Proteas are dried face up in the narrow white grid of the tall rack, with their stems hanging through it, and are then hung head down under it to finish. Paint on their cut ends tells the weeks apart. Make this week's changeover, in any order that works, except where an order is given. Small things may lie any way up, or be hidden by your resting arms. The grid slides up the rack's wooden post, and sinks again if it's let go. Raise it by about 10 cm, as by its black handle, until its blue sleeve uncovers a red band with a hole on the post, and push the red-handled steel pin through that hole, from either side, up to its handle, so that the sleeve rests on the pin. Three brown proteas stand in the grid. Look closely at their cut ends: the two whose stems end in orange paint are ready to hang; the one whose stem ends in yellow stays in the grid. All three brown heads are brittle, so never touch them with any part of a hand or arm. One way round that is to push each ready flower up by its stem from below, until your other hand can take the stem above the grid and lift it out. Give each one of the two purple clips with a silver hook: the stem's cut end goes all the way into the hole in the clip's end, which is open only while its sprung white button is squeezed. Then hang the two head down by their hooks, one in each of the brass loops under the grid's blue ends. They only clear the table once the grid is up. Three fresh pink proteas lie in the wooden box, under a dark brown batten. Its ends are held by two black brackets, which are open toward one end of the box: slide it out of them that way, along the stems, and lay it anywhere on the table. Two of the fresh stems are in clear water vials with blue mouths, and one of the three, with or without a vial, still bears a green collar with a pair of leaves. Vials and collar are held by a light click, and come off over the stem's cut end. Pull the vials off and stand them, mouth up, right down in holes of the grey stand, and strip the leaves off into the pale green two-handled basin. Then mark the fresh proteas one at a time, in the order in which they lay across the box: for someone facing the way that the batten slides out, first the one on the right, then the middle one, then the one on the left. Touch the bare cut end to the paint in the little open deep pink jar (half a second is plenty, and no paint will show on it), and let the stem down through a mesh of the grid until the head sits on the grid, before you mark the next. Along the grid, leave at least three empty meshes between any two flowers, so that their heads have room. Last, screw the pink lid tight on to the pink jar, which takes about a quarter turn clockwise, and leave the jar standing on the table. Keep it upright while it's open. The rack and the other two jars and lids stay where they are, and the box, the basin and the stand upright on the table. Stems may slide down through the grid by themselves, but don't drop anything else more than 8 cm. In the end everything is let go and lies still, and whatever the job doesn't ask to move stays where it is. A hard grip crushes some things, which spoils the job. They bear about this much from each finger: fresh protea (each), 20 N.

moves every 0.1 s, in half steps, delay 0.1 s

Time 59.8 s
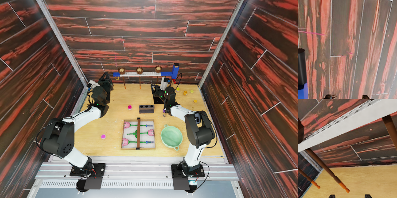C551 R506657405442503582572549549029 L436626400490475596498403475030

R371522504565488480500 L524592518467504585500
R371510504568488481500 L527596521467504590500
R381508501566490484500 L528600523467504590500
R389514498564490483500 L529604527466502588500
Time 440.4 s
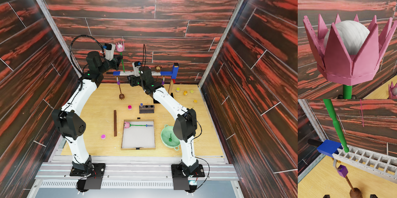C551 R472634403435530570576527559039 L460606419558499582582500442008

hold
L499496498
L499494498
L499496498
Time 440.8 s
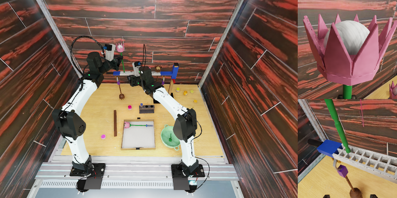C551 R472634403435530570576527559039 L461606419558499582582500442008

L499494498
L499494498
L499496498
L499496498
L499496498
L499496498
L499496498
L499496498
L499496498
L499496498
L499496498
L499496498
L499496498
L499496498
L499496498
L499496498
L499496498
L499496498
hold
L499496498
L499498498
L499500498
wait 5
L499496496
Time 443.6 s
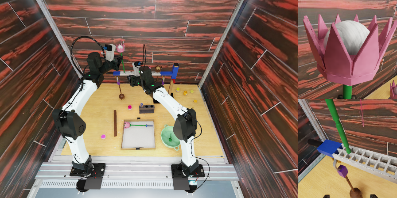C551 R472634403435530570576527559039 L461607420558499582582500442008

L499494496
L501494496
L501490496
L499490496
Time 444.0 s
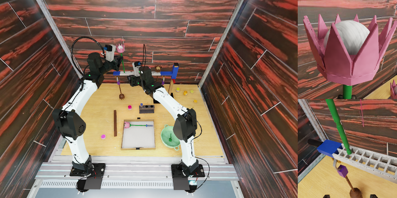C551 R472634403435530570576527559039 L460607420558499582582500442008

L501490496
L501490496
L501490496
L501490496
L501492496
L501490496
L501492496
L501490496
L499492496
L501490496
L501492496
L501490496
L501492496
L501490496
L501492496
L501490496
L501492496
L501492496
L501492496
L501492496
L501490496
L501492496
L501492496
L501492496
L501492496
L501492496
L501492496
L499492496
L499494496
L499496498
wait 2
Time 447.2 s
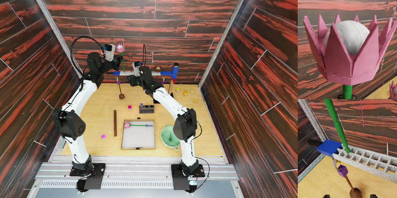C551 R472634403435530570576527559039 L460606419558499582582500442008

hold
L499502498
L497502497
L498508499
L498516501499498502500
L499522504496500501500
L500526506
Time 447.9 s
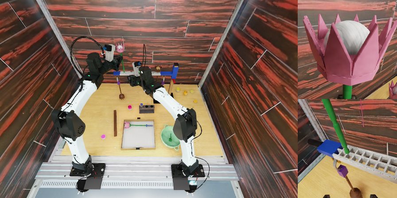C551 R472634403435530570576527559039 L460607419558499582582501442008

L502526506494500502500
L502528506492500502500
L502528506492500502500
L502532506492500500500
